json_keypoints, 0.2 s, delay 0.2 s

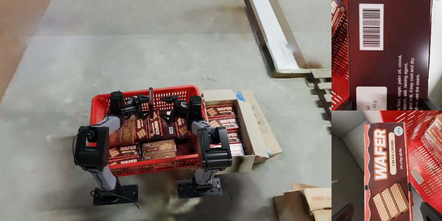R 380 -50 460, 47 86 -20, -54 11 -83, 92. L 400 6 452, 30 -92 -25, 52 -6 85, 74. Camera -86 -44 1294, 47 -2 -88, -7 -100 -1
{"right": {"points": [323.6, -152.8, 483.2, 410.3, -55.5, 506.1, 349.6, -43.6, 413.2]}, "left": {"points": [364.5, 116.7, 482.2, 425.1, 3.3, 491.6, 375.8, 9.3, 411.9]}}

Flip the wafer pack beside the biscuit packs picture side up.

{"right": {"points": [324.1, -150.9, 484.8, 410.8, -53.7, 508.5, 350.4, -41.5, 415.0]}, "left": {"points": [365.0, 116.6, 483.2, 423.4, 3.3, 491.4, 378.0, 8.6, 416.1]}}
